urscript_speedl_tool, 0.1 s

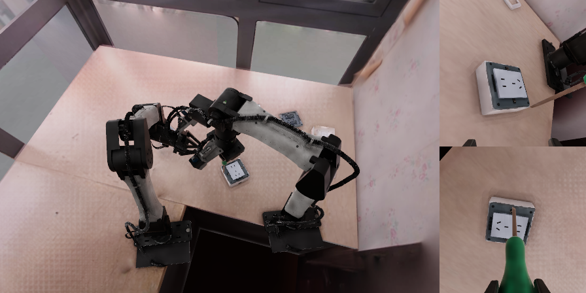R 2 649 324, -2 100 1, -58 -2 82, 25. L -89 737 398, 92 36 -19, 10 -66 -75, 50. Camera 865, -2 88 48, 100 2 0

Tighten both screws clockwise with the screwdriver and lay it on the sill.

speedl(in_tool([-0.008, -0.019, 0.007, 0.08, -0.03, 1.11]), a=5) # right
rq_move(255) # right
speedl(in_tool([0.005, 0.000, 0.000, 0.01, 0.03, 0.06]), a=5) # left
rq_move(121) # left
